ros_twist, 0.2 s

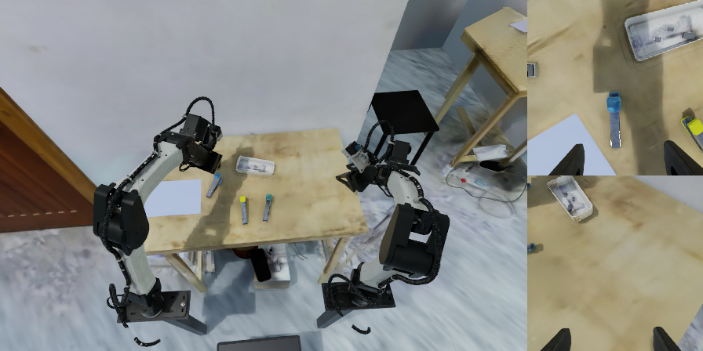R 357 -311 157, 55 55 -63, 70 -72 -2, 58. L 423 135 156, 38 -20 -90, -48 -88 0, 58. Camera -166 -30 959, 55 -1 -84, -5 -100 -2

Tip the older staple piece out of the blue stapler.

right_twist: {linear: {x: 0.000, y: 0.000, z: 0.000}, angular: {x: 0.00, y: 0.00, z: 0.00}}
right_gripper: {position: 0.058}
left_twist: {linear: {x: -0.002, y: -0.001, z: 0.001}, angular: {x: 0.00, y: 0.00, z: 0.00}}
left_gripper: {position: 0.058}
